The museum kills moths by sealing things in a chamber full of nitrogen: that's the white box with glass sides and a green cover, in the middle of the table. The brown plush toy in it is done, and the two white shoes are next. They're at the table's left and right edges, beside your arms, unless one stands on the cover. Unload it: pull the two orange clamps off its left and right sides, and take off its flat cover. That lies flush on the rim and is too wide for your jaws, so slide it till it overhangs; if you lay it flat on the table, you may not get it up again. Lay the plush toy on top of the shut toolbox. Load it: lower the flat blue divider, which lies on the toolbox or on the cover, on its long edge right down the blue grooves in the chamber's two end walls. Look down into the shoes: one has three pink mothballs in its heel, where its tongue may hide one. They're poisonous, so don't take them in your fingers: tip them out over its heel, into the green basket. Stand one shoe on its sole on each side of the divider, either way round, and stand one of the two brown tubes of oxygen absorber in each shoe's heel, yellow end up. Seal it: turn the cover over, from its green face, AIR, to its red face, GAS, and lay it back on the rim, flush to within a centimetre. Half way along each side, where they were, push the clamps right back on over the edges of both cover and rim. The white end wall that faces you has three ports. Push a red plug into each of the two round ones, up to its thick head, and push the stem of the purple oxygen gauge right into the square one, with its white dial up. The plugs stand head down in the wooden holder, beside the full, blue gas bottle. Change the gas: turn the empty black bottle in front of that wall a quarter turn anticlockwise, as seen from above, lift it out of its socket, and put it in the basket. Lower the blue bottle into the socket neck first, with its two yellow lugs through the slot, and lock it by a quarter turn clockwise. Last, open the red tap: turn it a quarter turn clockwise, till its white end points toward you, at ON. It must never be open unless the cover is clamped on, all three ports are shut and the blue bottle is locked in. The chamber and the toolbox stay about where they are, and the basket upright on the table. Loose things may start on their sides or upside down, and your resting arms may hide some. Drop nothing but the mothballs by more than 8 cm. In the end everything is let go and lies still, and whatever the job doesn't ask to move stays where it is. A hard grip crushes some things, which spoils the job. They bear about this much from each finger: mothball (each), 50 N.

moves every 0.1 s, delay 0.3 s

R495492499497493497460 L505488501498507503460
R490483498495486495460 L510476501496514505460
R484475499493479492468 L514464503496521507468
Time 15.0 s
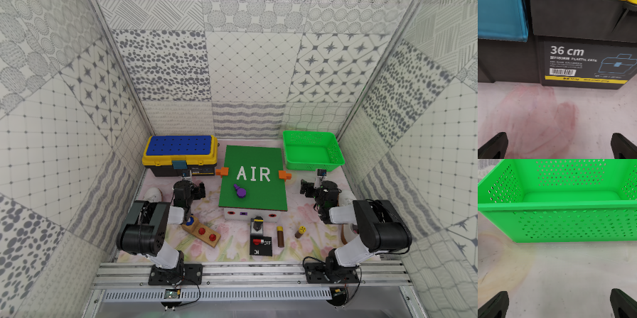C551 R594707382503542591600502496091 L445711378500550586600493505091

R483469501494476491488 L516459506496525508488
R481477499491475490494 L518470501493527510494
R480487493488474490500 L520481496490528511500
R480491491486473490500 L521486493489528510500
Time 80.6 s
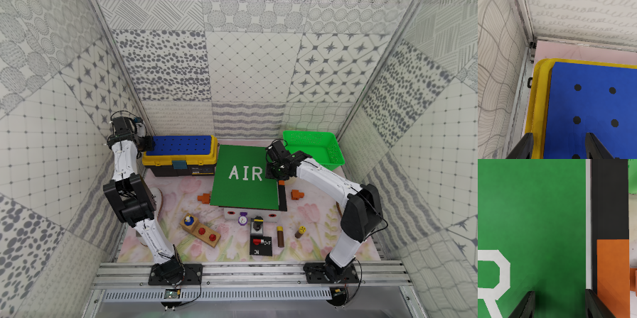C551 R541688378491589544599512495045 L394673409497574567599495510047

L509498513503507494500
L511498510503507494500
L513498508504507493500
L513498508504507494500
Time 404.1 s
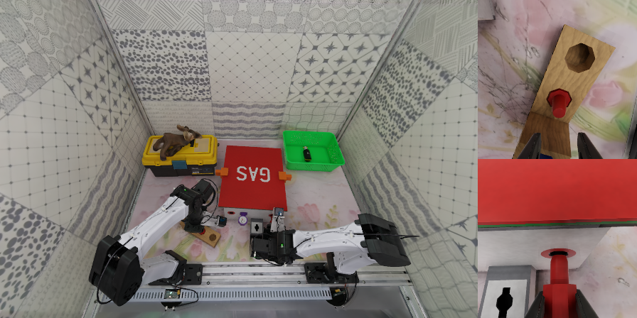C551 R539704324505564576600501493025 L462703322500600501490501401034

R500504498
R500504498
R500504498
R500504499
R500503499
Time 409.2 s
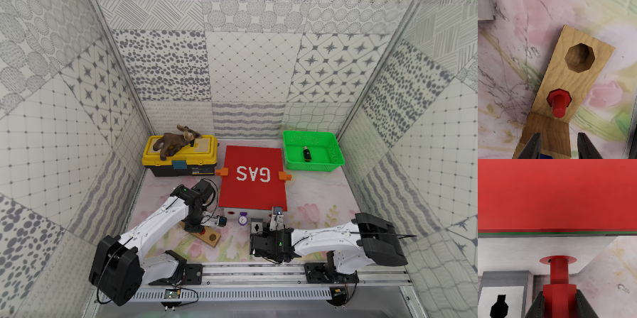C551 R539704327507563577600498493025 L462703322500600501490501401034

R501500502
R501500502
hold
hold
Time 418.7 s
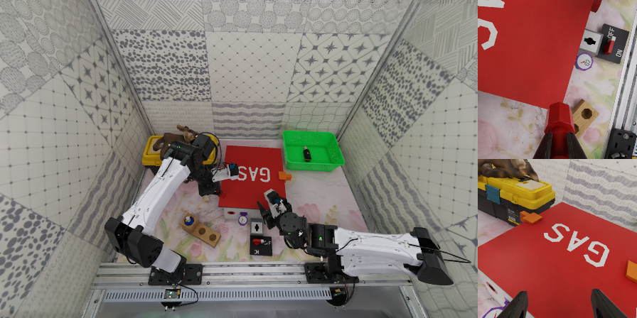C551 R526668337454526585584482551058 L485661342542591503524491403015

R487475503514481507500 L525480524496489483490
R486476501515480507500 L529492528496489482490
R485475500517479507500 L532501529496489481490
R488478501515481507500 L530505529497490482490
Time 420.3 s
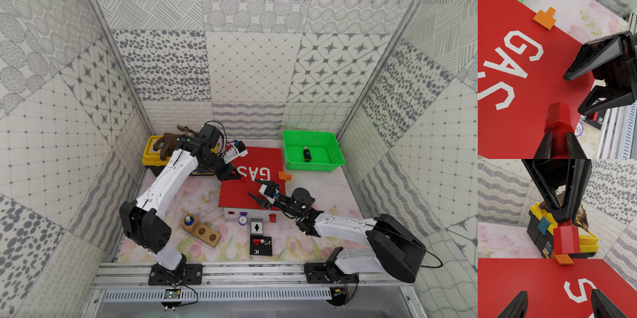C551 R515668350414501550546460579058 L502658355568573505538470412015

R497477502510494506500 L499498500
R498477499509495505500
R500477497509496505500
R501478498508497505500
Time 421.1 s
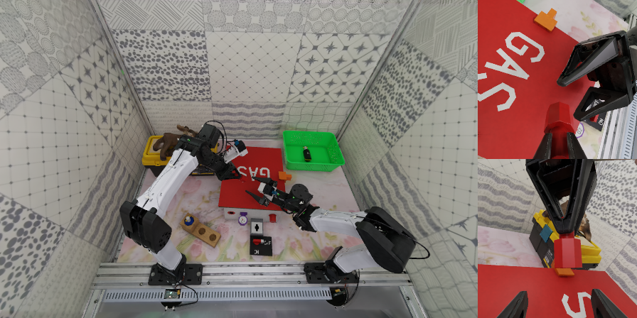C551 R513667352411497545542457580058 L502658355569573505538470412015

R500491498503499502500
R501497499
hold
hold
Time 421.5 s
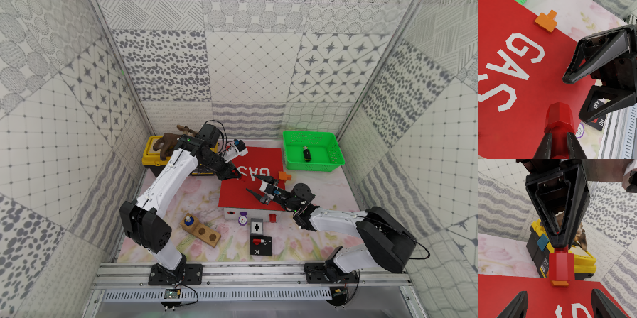C551 R513663351410491543542454578058 L502657355569573505538471412015

hold
hold
R499501502
R496501504498502499500
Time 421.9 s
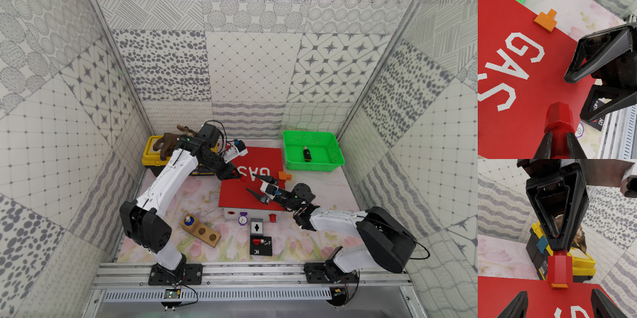C551 R513662351410491543542453578058 L502657355568573505538470412015

R495502505
R493502506498502498500
R492505507497502498500
R492508506497502497500
R490510505497501497500
R488512504496501497500
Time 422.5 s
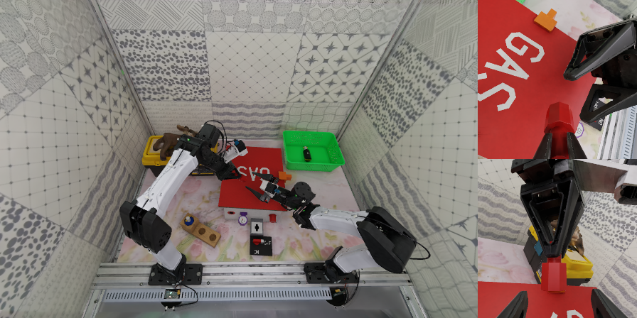C551 R512660352411489544543453577058 L502657355568573505538470412015

R489513504496501497500
R489512504496501497500
R488512505496501497500
R489512505496500497500
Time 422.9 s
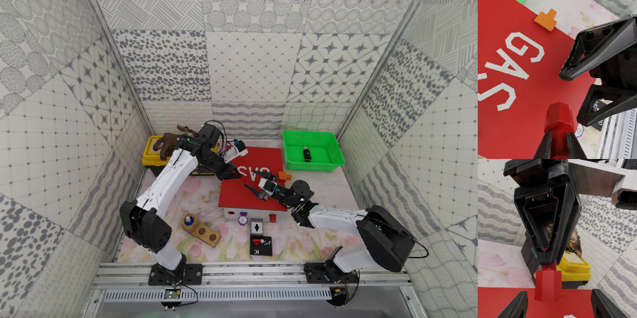C551 R511659354411489544544453576058 L502657355568573505538470412015

R488513505497500497500
R488513505497500497500
R489513504497501497500
R488512503497500498500
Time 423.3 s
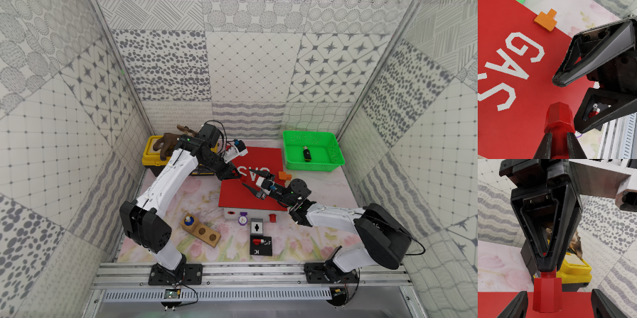C551 R509659355411489544544453576058 L502657355568573505538470412015

R487511503497500498500
R488511503497500498500
R491510502497501498500
R494510501497501498500
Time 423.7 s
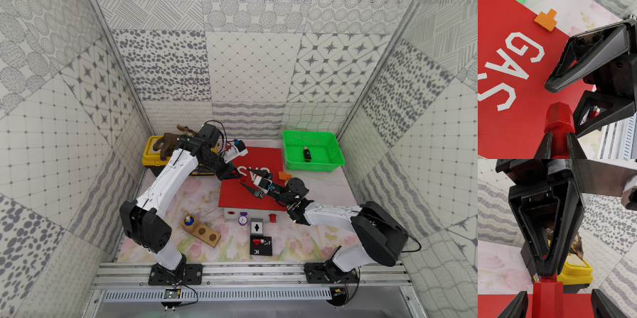C551 R507659356411490544543453577058 L502657355568573505538470412015

R494511501497501498500
R494511501497500498500
R494511501497500498500
R495510501497500498500
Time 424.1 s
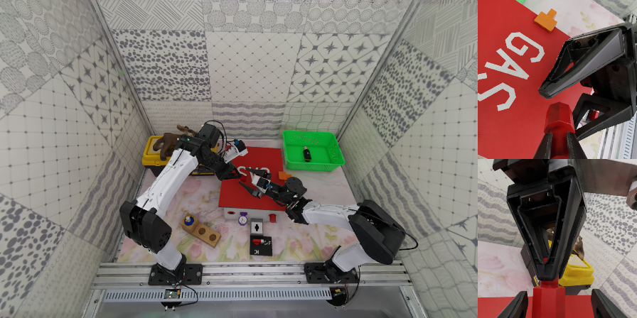C551 R506659356411490544544453577058 L502657355568573505538470412015

R497507501
R499503500
hold
hold
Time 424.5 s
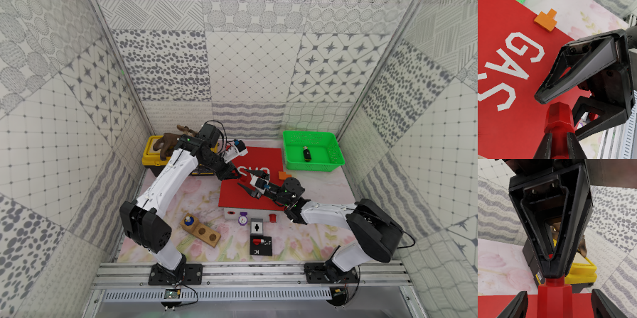C551 R505661356411492544543453577058 L502657355568573505538470412015

R500501500500500500460
R500500500500500500460
R500500500500500500461
R501499501500500500475
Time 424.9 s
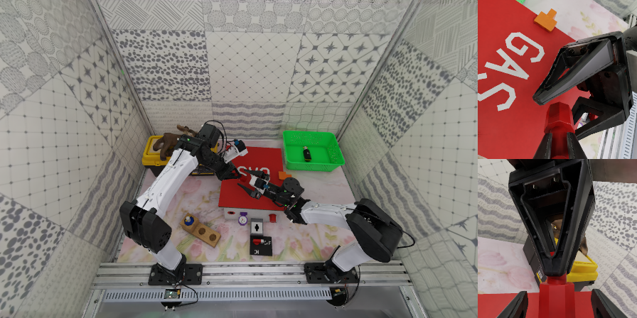C551 R505662356411493545543454578040 L502657355568573505538470412015

R501499501500500500475
R501499501500500500475
hold
hold
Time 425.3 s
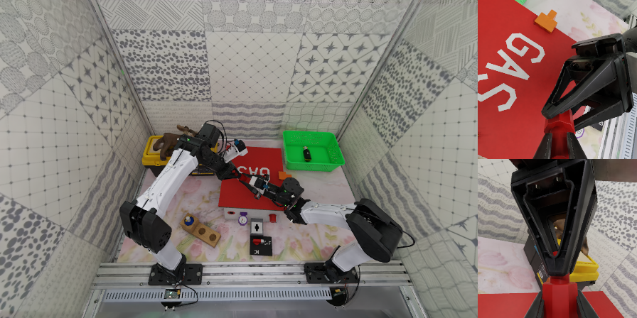C551 R504662356411493544542454578026 L502657355569573505538471412015

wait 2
L500500499500500500520
L500501499500500500520
L500501499500500500516
R500498499
R500498499
R500498499
R500498499
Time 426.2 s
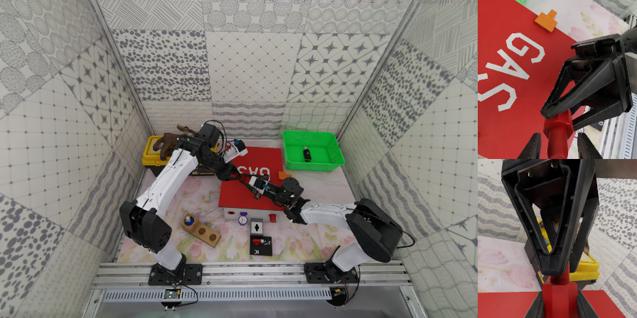C551 R504662356411494544542454578026 L502657355569573505538470412034

R500498499
R500498499 L490492499
R500498499 L480483498
R499498494497505501490 L470490492499496504500
R497498488493509501490 L466500486499494506500
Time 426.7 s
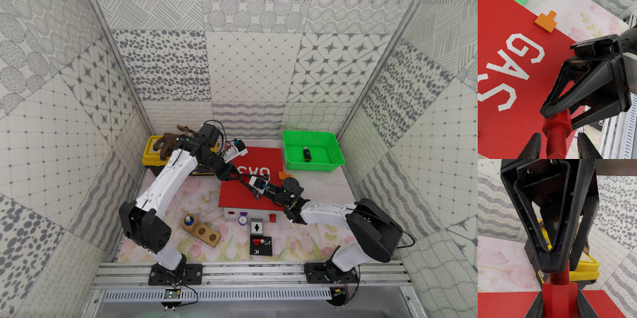C551 R504662356411494544542454578026 L501657355569573506538471412034

R497498485490512501490 L468513479498494509500
R500501484487514500490 L467523478497493511500
R504508489485517498490 L467529482498491512500
R505514491483518497490 L466533483498490513500
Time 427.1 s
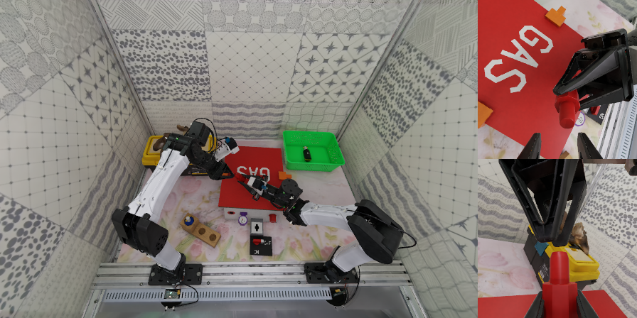C551 R502660352412493547545457578025 L491655352565575510546472416034

R506516496486515496490 L476523491499492509500
R507515497486515497490 L476520494500491509500
R506511496486516497490 L474522494500490509500
R504506490486517498490 L468530489499488511500
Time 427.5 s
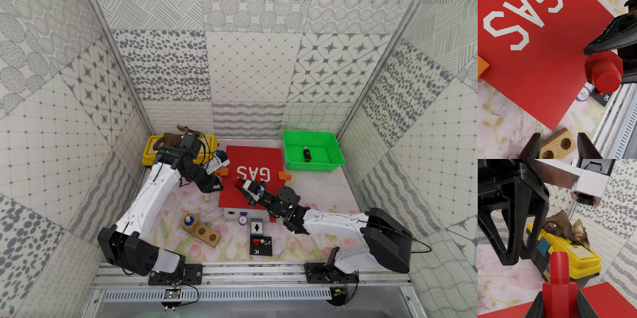C551 R500659347418499557554465577025 L482663344555582512555475421034

R504501493490514500490 L476521493499491509500
R507500495490515500490 L476520494500491509500
R508504495488516499490 L474522493500490510500
R505503490487517499490 L468530487498488512500
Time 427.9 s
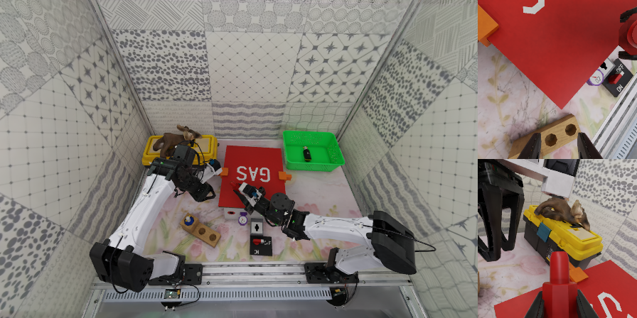C551 R499662343425508566561473574025 L474670339547587517565479427034

R506500492490513500490 L476521491499491509500
R508502494490514499490 L475520493499491509500
R509506493489516498490 L472523492499490510500
R506505488487517498490 L467530487498488512500
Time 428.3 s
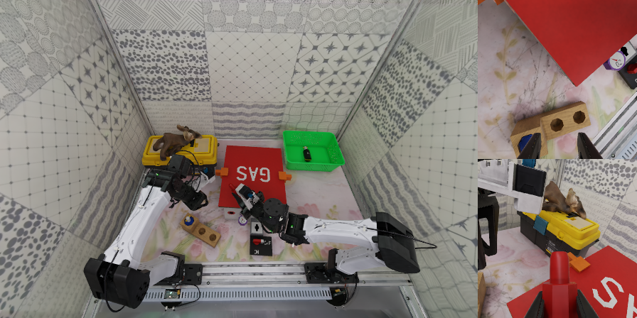C551 R498662340433516572569479569025 L466676335537591520573485433034

R506505492490513499490 L475521491498491510500
R508512494490514497490 L475520491499491510500
R508519493489516495490 L472522491499490510500
R504518487487516494490 L466530485497488512500
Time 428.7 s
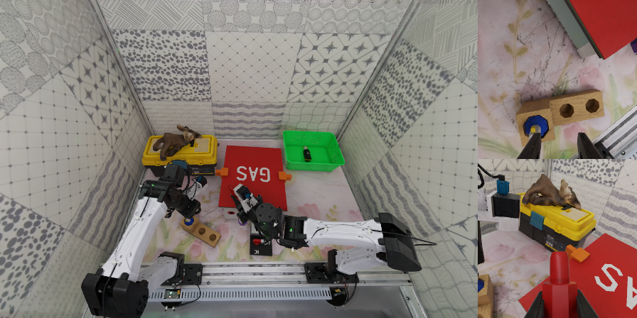C551 R498659336440522577577488563025 L458684330527594522580491441034

R505514490490513495490 L474521489498492510500
R509516490488516495490 L485511497499496507500
R511520487486520494490 L493504502500499504500
R508521482483522493490 L495503503
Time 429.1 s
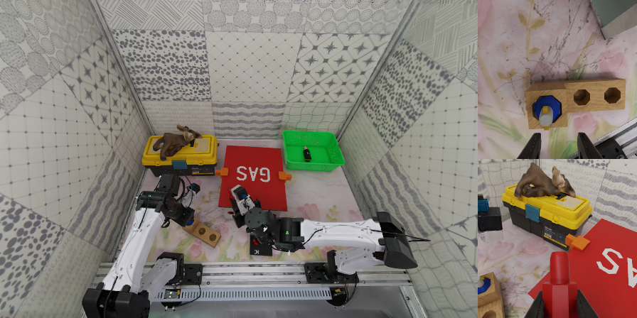C551 R496661333449531580583493555025 L450690326516596523586498450034

R510523479482524493490 L496503502
R517528481482525491490 L497503501
R522530482482526490490 L498503500
R524533482482526489490 L499503500
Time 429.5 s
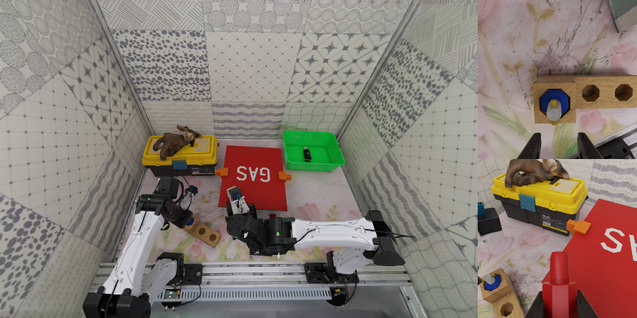C551 R493662328461544581590503543025 L449691326514596524587500451034

R524534481483525488490 L499502500
R522542479482524488490
R521549478481523488490
R522540483487517489490
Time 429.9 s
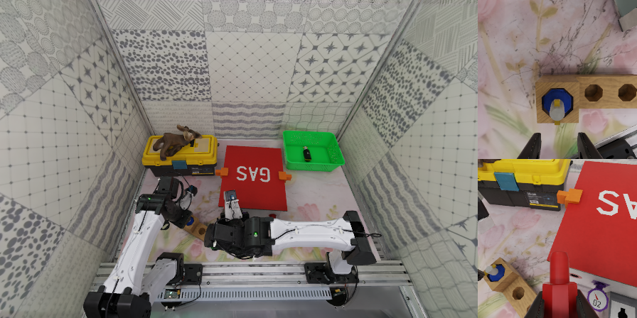C551 R492667323477559578597507523025 L449691326513596523587501451034

R521541489491512490490
R517541494494509491490
R512548497495507491490
R510545499496505491490
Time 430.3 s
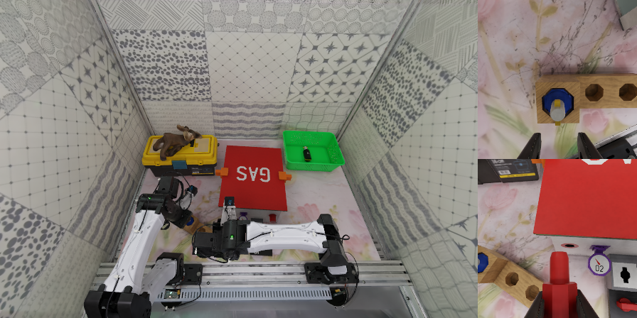C551 R492679318494573568600507501025 L448691326512597523587501450034

R510546502498504491490
R509540506499502492490
R509537509500502492490
R509535510501501492490
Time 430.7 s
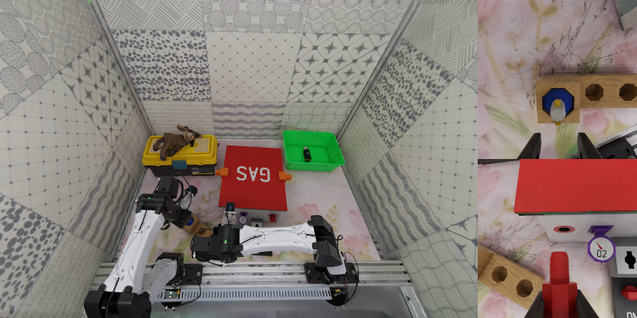C551 R492690316498577564600505496025 L448691326512597523587501450034

R510532508501501492490
R511528506501500491490
R512522505501500491490
R513520506501499490490
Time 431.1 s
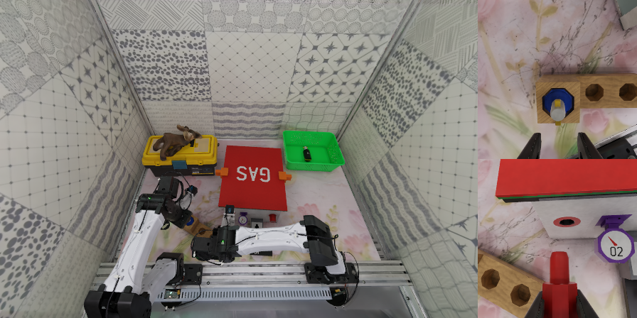C551 R491697318499577563600507494025 L448691326512597523587501450034

R515520507501499489490
R516520507501499489490
R517519508501499488490
R518517509501499488490
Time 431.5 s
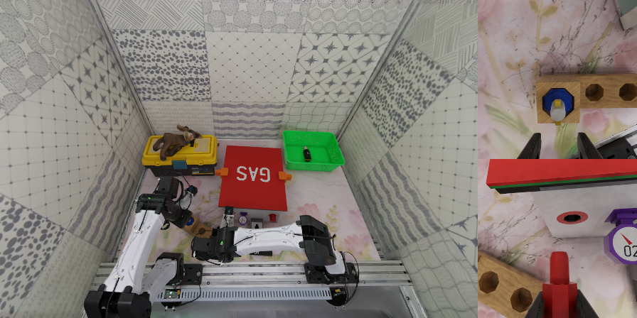C551 R490701319497577563599509493025 L448691326512597523587501450034

R517516510501499488490
R518515508501499488490
R518514505501499488490
R518514502501499488490
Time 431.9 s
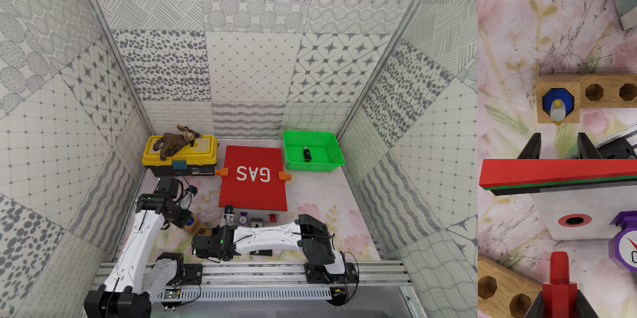C551 R489702320497577563599509493025 L448691326512597523587501450034

R518514502501499488490
R518514502501499488490
R518514502501499488490
R517512502501499489490
R513507502501499492490
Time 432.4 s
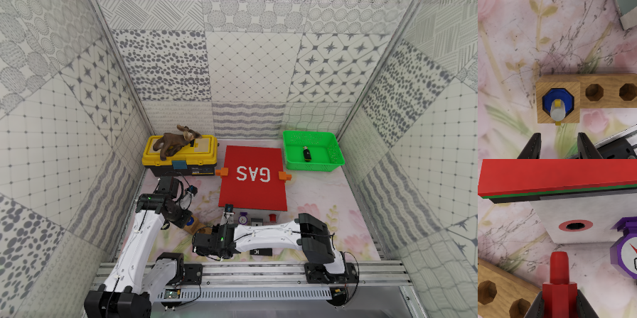C551 R490703321498577563599509493025 L448691326512597523587501450034

R508500503502500496490
R503497503
R501497502
R500497502
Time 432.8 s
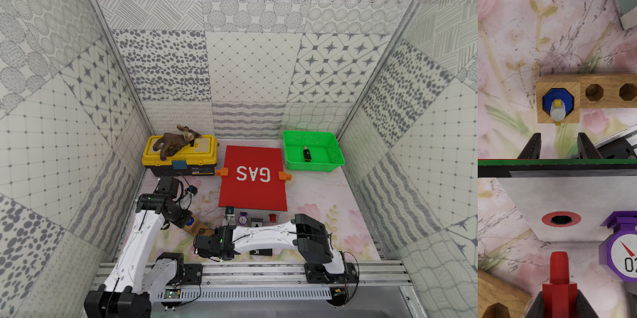C551 R494707321504578563600499494025 L448691326512597523587501450034

R499498501
R499498501
hold
hold
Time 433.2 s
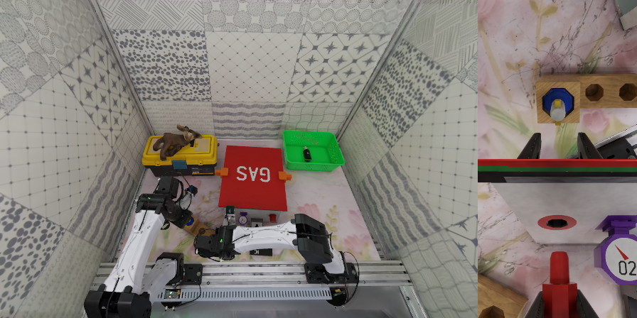C551 R494706322505577564600499494025 L448691326512597523587501450034

hold
R498499503
R497499506500499501490
R496499508
R496499509
R497499509
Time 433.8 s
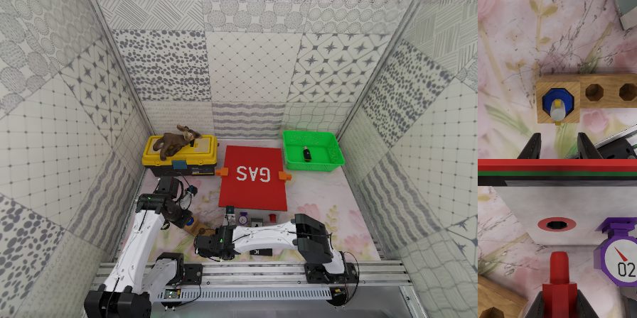C551 R494706322505576564600499494025 L448691326512597523587501450034

R498499508500500501490
R498499505
R498499502
R497499501
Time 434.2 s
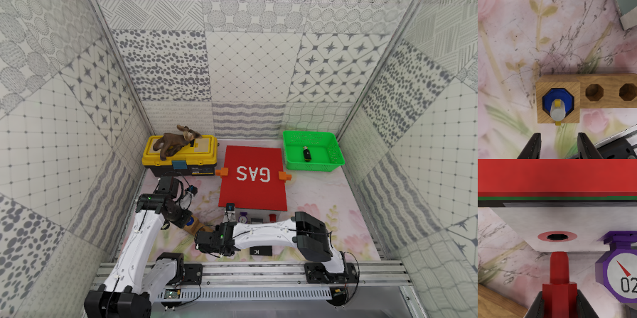C551 R494706325505576564600499494025 L448691326512597523587501450034

R497499500
R497499500
R497499500
R497499500
R497499500
R498499500
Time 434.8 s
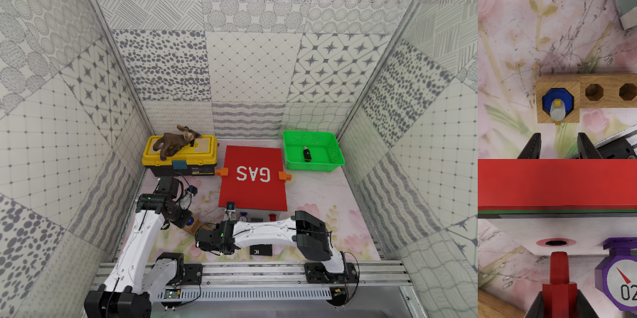C551 R494706326505576564600499493025 L448691326512597523587501450034

hold
hold
hold
R499499501499499501490
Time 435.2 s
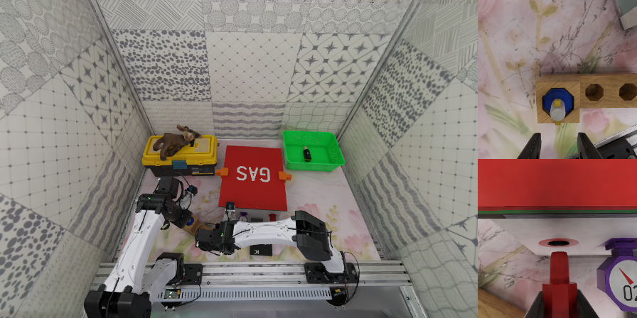C551 R494706326505576565600499494025 L448691326512597523587501450034

R498499502
R499499502
R500499502
R501499502
R501499502
R501499502
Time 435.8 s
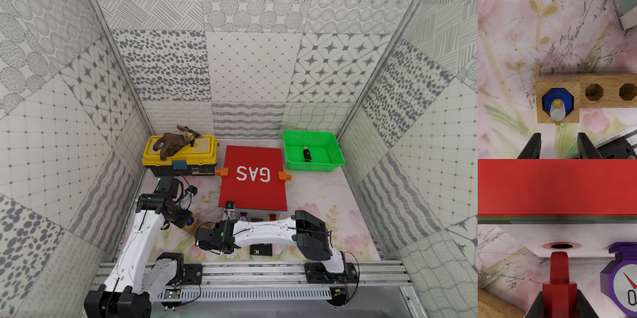C551 R493706327504576565600499495025 L448691326512597523587501450034

R501499501
R501499501
R501499502
R501499502
